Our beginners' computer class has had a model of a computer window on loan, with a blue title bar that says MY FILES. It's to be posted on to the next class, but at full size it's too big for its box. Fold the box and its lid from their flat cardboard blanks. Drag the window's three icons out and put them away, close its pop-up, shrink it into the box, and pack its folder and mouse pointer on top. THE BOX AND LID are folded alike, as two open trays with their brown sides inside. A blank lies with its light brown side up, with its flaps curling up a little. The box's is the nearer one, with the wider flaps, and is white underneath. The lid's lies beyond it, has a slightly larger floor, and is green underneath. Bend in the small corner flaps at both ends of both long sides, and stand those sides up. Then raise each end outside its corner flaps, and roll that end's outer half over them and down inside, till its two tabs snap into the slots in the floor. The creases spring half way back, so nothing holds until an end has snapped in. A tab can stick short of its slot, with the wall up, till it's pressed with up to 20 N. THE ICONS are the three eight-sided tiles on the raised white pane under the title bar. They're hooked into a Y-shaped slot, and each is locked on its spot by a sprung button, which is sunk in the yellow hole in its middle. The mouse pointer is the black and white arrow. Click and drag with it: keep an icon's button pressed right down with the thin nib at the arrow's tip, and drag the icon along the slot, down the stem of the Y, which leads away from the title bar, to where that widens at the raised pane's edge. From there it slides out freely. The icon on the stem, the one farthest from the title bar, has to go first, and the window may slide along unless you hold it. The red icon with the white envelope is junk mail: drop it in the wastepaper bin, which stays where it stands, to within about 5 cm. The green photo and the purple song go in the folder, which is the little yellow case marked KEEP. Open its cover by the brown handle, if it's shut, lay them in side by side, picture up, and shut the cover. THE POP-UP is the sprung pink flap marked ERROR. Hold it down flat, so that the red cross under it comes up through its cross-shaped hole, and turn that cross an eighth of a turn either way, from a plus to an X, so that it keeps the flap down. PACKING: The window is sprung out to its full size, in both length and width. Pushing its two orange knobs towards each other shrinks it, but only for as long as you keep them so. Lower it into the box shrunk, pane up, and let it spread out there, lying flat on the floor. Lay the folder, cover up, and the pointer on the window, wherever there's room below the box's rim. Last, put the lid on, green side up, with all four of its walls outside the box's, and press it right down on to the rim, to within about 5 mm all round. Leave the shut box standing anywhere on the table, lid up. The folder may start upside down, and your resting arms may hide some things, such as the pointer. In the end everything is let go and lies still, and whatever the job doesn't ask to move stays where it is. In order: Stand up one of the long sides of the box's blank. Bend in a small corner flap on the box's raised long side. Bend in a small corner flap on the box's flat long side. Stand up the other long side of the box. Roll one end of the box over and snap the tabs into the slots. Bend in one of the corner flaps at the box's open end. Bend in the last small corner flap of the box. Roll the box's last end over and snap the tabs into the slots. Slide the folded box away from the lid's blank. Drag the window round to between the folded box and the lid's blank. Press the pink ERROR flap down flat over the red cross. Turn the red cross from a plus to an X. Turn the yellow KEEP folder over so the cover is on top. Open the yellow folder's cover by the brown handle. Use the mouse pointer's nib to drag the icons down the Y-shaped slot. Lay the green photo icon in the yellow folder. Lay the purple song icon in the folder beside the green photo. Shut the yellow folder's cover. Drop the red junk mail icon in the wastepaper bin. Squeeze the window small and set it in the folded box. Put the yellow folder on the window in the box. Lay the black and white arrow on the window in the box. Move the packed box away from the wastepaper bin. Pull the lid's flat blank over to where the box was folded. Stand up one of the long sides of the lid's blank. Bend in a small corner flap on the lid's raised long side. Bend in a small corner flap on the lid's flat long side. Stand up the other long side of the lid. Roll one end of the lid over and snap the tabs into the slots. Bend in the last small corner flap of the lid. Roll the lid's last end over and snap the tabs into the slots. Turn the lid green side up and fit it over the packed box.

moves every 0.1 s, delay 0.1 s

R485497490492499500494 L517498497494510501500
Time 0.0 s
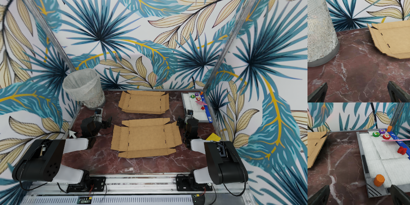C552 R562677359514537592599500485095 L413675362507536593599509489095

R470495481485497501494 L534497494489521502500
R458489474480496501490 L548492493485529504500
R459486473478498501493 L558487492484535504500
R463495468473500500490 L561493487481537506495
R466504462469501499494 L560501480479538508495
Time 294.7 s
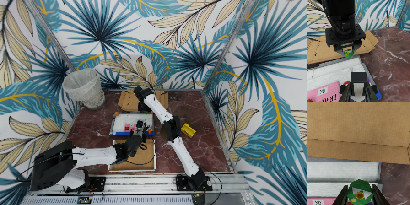C552 R488680371501598520600498501037 L487661335529528592595502470020

R498496499 L499484501503499496500
R498496499 L499483501503499496500
R499496499 L499484500502499496500
R518490490 L499484500502499496500
R538484482 L499484500502499496500
R553470478503499502500 L499483500503499496500
R550447493512500509500 L499483501503499496500
R546443497515499511500 L499485501502499496500
R545452490511497509500 L500488501502499497500
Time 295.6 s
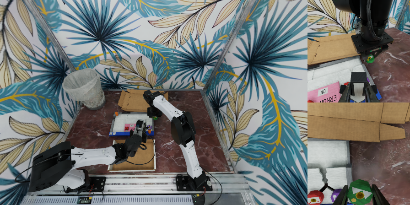C552 R508680360508599512600492499037 L487660335529527592595501470020

R546463484507496506500 L500489501502499497500
R548469481505496505500 L499489501502499497500
R549477479505507504500 L499489500502499497500
R549483478505518504500 L499489500502499497500
R548489478506527504500 L499490501502499497500
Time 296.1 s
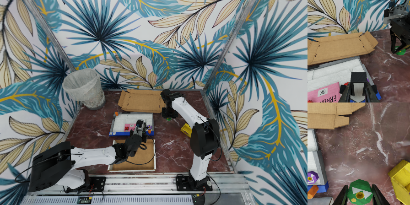C552 R531671352506599515600495494037 L487660335529527592595501470020

R549493479506533503500 L499490500502499497500
R552494479506537502500 L499489500502499497500
R553493480507539502500 L499490500502499497500
R551494481507537501500 L499489500502499497500
R548496482507535501500 L499489501502499497500
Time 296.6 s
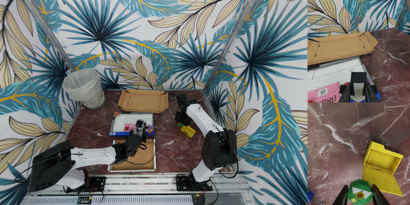C552 R552673341511599512588495453037 L487660335529527592595501470020

R535502488506523500500 L499490500502499497500
R524508492506513500500 L499490500502499497500
R516511496506505500500 L499490500502499497500
R514512498506502500500 L499489500502499497500
R515510500507501500500 L499489501502499497500
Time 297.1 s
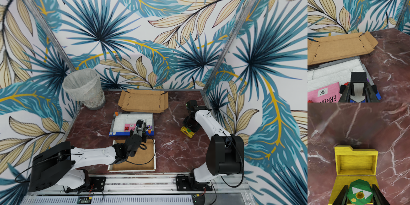C552 R565680334515599508574494433037 L487660335529527592595501470020

R514510501508499500500 L499490500502499497500
R509503504508498500500 L499492500
R503496506507498501500 L499492501
R499490509507498501500 L499492501
R498489507506498501500 L499492500
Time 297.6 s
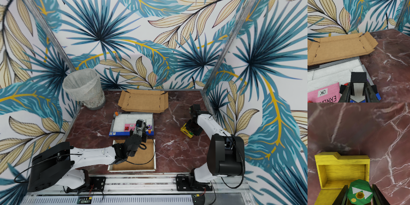C552 R570686333515598509572495431037 L487659335529526592595501470020

R498489506506498501500 L499492501
R498489505505498501500 L499492500
R498489505505499501500 L499492501
R498489504505499501500 L499492501
R498489504505499501500 L499492500
R498489504505499501500 L499492501
R498489504505499501500 L499492501
R498489504505499501500 L499492501
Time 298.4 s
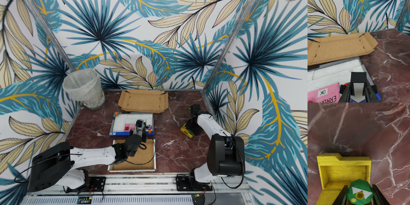C552 R570686333516598510573495432037 L487659335529526592595501470020

R498491504505499501500 L499492500
R498495503503499501500 L499492500
R499499502 L499493501
L499494501
L499494500
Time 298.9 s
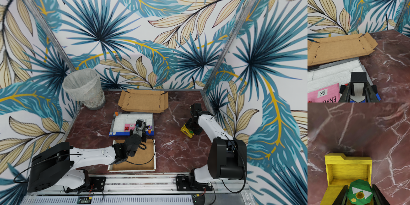C552 R569683334515598514573499432037 L487659335529526592595500470020

L499495500
L499495500
L499495500
L499495500
L499495500
L499495500
L499496500
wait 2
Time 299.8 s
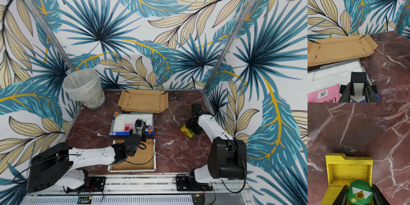C552 R569683334514598514574499432037 L487657335529524593595499470020

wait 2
R500506500
R501511501
R501515501
R501516501
R501515501
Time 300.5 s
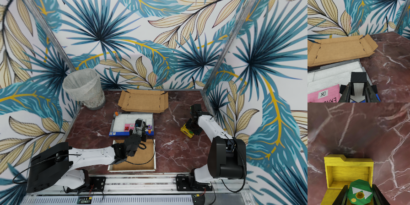C552 R570685335515598515574499432037 L487657335529524593596499471020

R501513502
R501513501
R501513501
R501512500
R500508500
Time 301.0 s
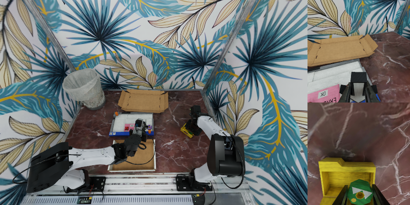C552 R570689335515598515574499432037 L487657335529524593596499471020

R500506500
R500505500
R500505499
R499505498
R499504498
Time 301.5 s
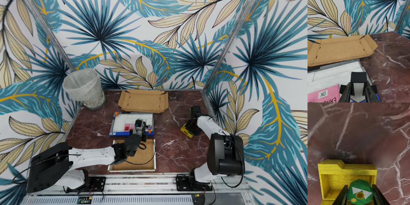C552 R570690336515598516574500432037 L487657335529524593596499470020

R499504498
R499504498
R499504498
R499504498
R499504498
R499503498
R499502499
R499501499
R499501499
R500501499
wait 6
R500501499500500500507
hold
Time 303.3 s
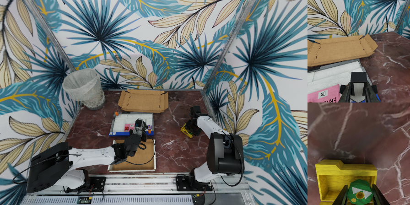C552 R570691335514598514574499432037 L487657335529524593596499470020

hold
hold
hold
R500499501500500500514
R500499501500500500511
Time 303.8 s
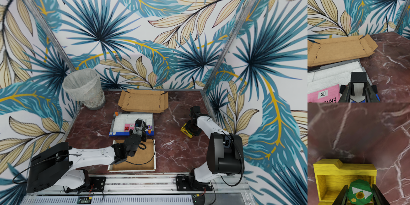C552 R570691335514598514574499432039 L487657335529524593596499470020

R500499500500500500506
hold
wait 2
R500489500
R500479500
R500470500
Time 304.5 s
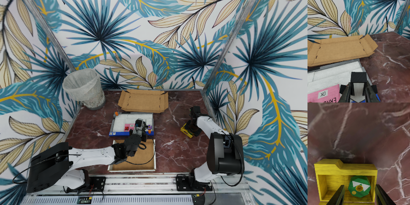C552 R570691335514598513574499432048 L487657335529524593596499470020

R500461503
R501466503
R500475501
R500485499
R500488500
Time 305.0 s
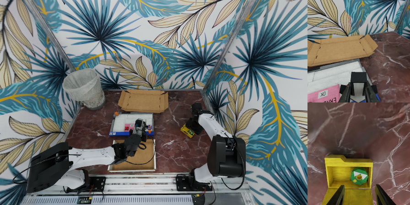C552 R570684335514598512574498432048 L487657335529524593596499470020

R500488503
R501488504503500499500
R501488505503500499500
R501489505503500499500
R501489505503500499500
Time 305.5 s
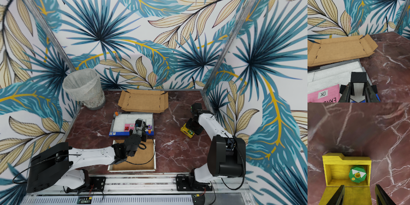C552 R570683334514598511574497432048 L487657335529524593596499470020

R501490505503500499500
R501490504503500499500
R501490505504500499500
R501490505503500499500
R491470508504500499500
R481449512504500499500
R466446519504501499500
R455455519503502499500
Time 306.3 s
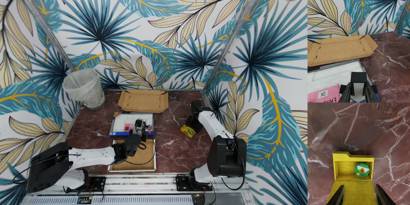C552 R567676338513598514575499434048 L487657335529524593596499470020

R447479514498503499500
R444497513495505499500
R442504517495506498500
R442502520497507498500
R445498522500505499500 L501500501
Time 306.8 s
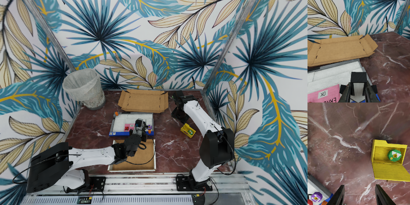C552 R542668347511598515577501436048 L487657335529524593596499470020

R449497521501503499500
R466499511503493504500 L504500505
R480501502505483509500 L506499509
R489502496505475514500 L509499512
R488496497507469519500 L511499515
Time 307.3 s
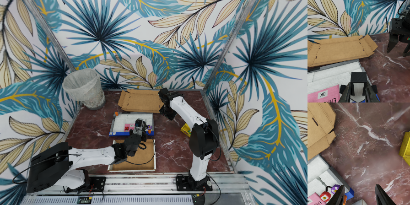C552 R526670352505599516582505444048 L488656335529524593596498471020

R484488503509466523500 L512503515
R480488503509463524500 L511505516
R478491501507461524505 L512505515499502502500
R478493498505461524505 L512505515499502502500
R478494496502460525500 L513504515499502502500
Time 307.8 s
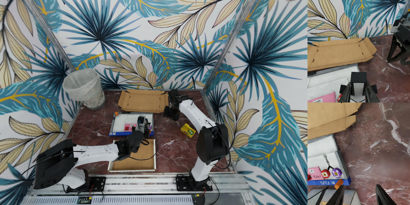C552 R524669351474595516593529478051 L491655340529523593596498471020

R478497494499460525500 L513505515499502502500
R479499493496461524500 L512506515499502503500
R479498490494461523500 L511507515498501503500
R483495488496472518500 L509516512498501503500
R487493488497482513500 L507524508498501503500
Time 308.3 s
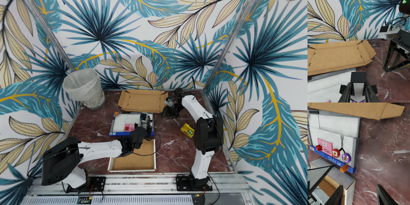C552 R520670352447585496584552515052 L494654344529522593596497471020

R491493488498491508500 L504525505498502503500
R494494493498495506500 L503518504499501503500
R495495497499497504500 L501512503
R495495498499498504500 L500511504
R496496499499499504500 L500512503
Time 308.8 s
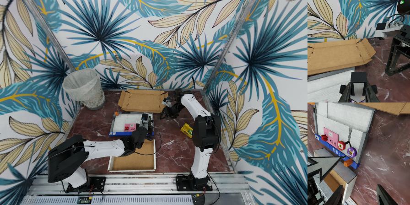C552 R519669349443582489578558524052 L495657345529523593595497470020

R496496500499499504500 L500513503498501503500
R496496500499500503500 L500513503498501503500
R496496500499500503500 L500514503498501503500
R496496500498500503500 L500514503498501503500
R496496500498500503500 L500514503498501503500
R496496500499500503500 L500514503498501503500
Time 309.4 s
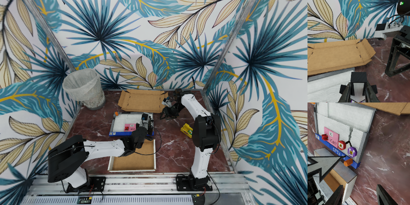C552 R519669349443581489578558524052 L496656345529522593595497470020

R496497500499500503500 L500514503498501503500
R496497500498500503500 L500512503498501503500
R496497500498500503500 L500508501
R496497500499500503500 L500504500
R496497500499500503500 L500503499
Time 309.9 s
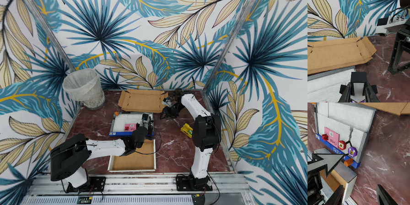C552 R519669349443581489578558524052 L495659346530524592595499470020

R496497500499500503500 L500503500
R496497500499500503500 L499503500
R496497500499500503500 L500502500
R496498500499500503500 L499502500
R497498500 L499502500
R498499500 L499502500
L499502500
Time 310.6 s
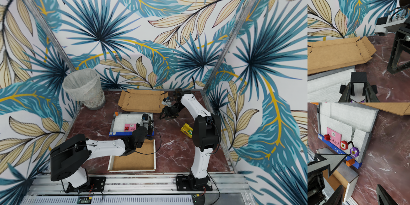C552 R518668349441580488577560524052 L496659346530524592595499469020

L499502500
L499502500
L500502500
L500502499
L500502499
hold
L500502499
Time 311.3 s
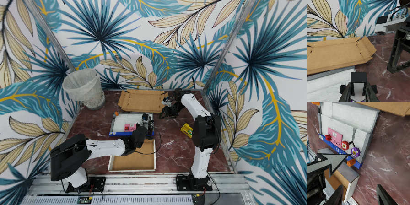C552 R518668349441580488576560524052 L496659346530524592595499469020

L500502499
L500502500
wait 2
L500505500
L499509500
L499512500
L500512500
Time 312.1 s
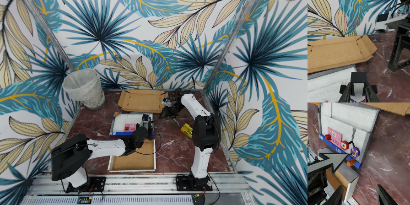C552 R518668349441580488576560524052 L495662346529526592595500469020

L500509501
L500512500500500500500
L499515499498500502500
L498518498497501505500
L494516501497500504500
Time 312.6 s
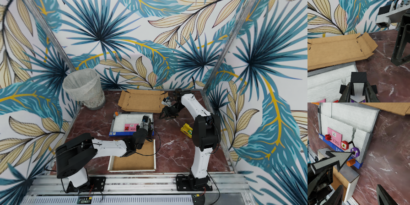C552 R518668349441580488576560524052 L495665346530525592595500470020

L491515503497500504500
L487515506497500505500
L485515508497499506500
L483516508497499506500
L482516508497499507500
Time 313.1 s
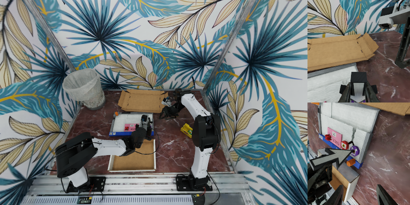C552 R518668349441580488576560524052 L494665348531525592595498469020

L481516508497498508500
L480516509497498508500
L479516509496498508500
L479516508496498509500
L479516508496497509500
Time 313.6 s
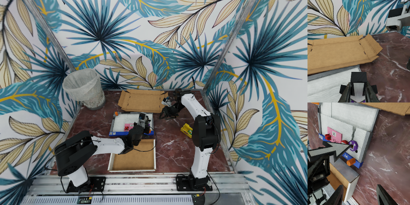C552 R518668349441580488576560524052 L491665351531524592595497469020

L479517507496497509500
L482517504496497509500
L485517501496498509500
L490512500497499507500
L493507500497499505500
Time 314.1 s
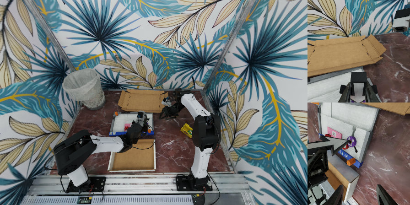C552 R518668349441580488576560524052 L488665353530523593595498470020

L496502500498500503500
L499498500499500501500
L499498500
L498498500
L498498500
L498498500
L498498500
L498498500
L498498500
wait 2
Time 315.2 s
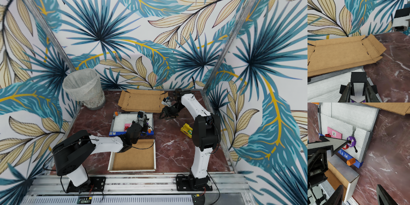C552 R518668349441580488576560524052 L488665353530524592595499469020

hold
hold
hold
L500504500499500501500
L499508498498500502500
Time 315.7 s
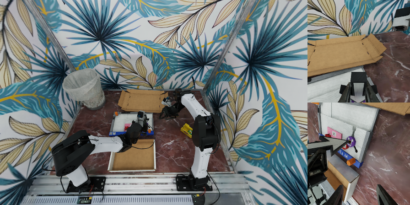C552 R518668349441580488576560524052 L488665353530525592595499469020

L499513497497500504500
L498517496496500505500
L498516501497499505500
L498515505497499504500
L497513509497499504500
L497512513498498503500
L499512514499499503500
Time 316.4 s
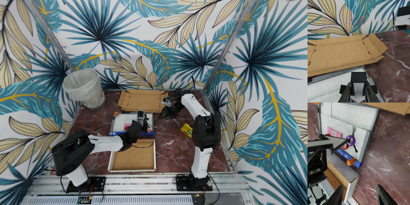C552 R518668349441580488576560524052 L488665355529527592595500470020

L499511514
L499511510
L499511506
L499511504
L500504502501500500500
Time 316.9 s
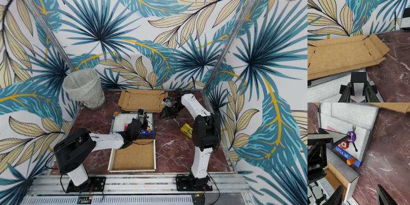C552 R518668349441580488576560524052 L487665358529527592595500470020

L500497502502500498500
L501497502
L501497502
L500497502
L500497502
L501497502
L500497502
L500497502
L500497502
L500497502
L500497502
L501497501
L501498501
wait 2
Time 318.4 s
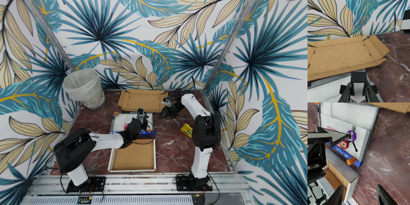C552 R518668349441580488576560524052 L487664358529526592595499470020

L500504499500500501500
L500509498499500502500
L499514496498500503500
L498519495497500504500
L500518495497500504500
L502518496497500504500
L501517498497499504500
L499515501498499504500
L498513504498498504500
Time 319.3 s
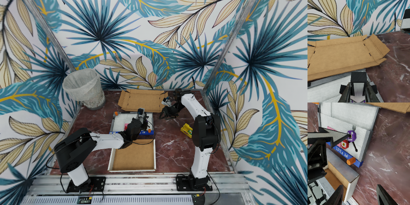C552 R518668349441580488576560524052 L487665358529526592595499470020

L499512505498498504500
L499512507498498503500
L498511509498499503500
L498512512498499503500
L499512514498499503500
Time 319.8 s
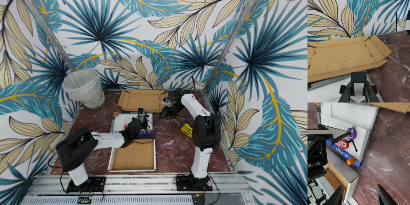C552 R518668349441580488576560524052 L487665360528525593596500471020

L499512516498499503500
L499512515497500503500
L499512509497501503500
L501512504497501504500
L505506498498502502500
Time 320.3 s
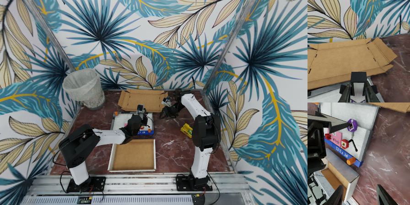C552 R518668349441580488576560524052 L486665366527524593596499473020

L507498497500502500500
L508491497501502498500
L508483497502502497500
L507476499503501497500
L507469499503501496500
L506464498502501497500
L505461497502501498500
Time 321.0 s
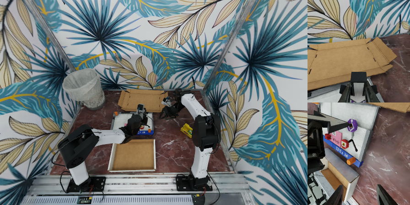C552 R518668349441580488576560524052 L486663366527525593596500472020

L505468497
L505478497
L505488497
L505490497
L505487497
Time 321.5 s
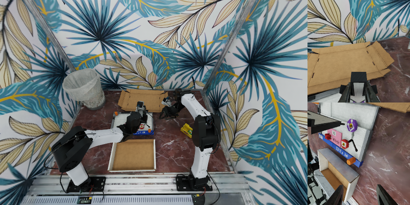C552 R518668349441580488576560524052 L486657366527525593596500472020

L506486498502501498500
L506486498502501497500
L506485498502501497500
L506485498502501497500
L506484498502501497500
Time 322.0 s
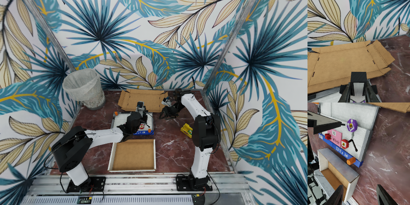C552 R518668349441580488576560524052 L486658366527526593596500472020

L506484498503501497500
L506483498503501496500
L506482498503501496500
L506482498503501496500
R485505512 L506483476503501496500
R470510524 L506484454502501497500
R457516535 L505485434502501497500
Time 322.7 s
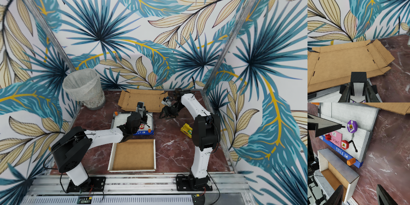C552 R517668351441580489576560524052 L486658363527527593596501472020

R450520534 L503487429501500496500
R454521525501505493505 L498492446501497496500
R462519519504510486505 L494497463500495497500
R469518511509515478506 L493501481500494497500
R473519511513518472500 L493503489500495497500
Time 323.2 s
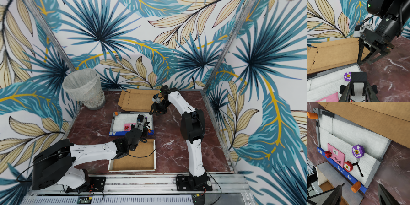C552 R499675361446583491580555524057 L489656341530525592595502468020

R477519512516521469505 L496502491500497497500
R481518511518523467500 L498502491500498496500
R485517512520524466505 L501501491500499496500
R487517515520525465500 L501501491501499495500
R495514516516520474500 L501498493501499495500
